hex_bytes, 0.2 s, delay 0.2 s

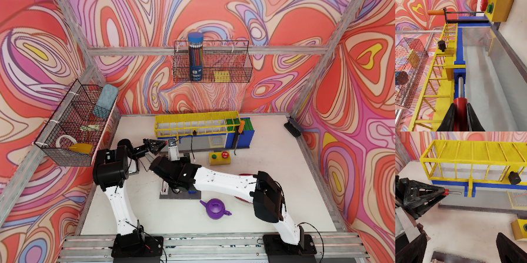R -102 690 436, -14 46 88, 99 -1 17, 80. L -173 756 547, 90 0 43, 0 100 0, 16. Camera 891, 0 77 64, 100 0 0

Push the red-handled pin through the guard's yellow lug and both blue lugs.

8057FC8008038058071F27FE7F97FC800800800E18
